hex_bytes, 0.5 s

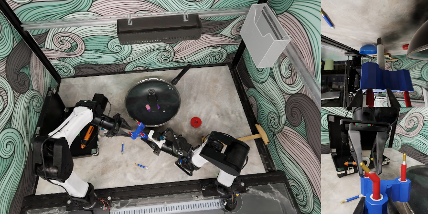R -92 816 336, -90 3 43, 42 -10 90, 24. L -165 812 357, 78 60 -15, 19 -2 98, 28. Camera 968, -2 86 52, 100 3 0

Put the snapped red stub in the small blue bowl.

7ED8007F980A7F3800FFF7F97FD7FC800800800B0F
